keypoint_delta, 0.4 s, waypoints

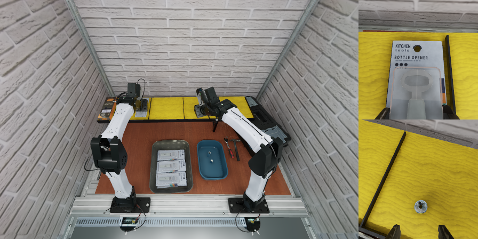R 119 620 572, -23 72 65, 94 -1 34, 42. L -226 646 622, -2 76 65, 100 0 3, 49. Camera 886, 1 78 63, 100 -1 0

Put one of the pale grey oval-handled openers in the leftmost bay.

R500500500496500498504500501 L508519496492498504502496503
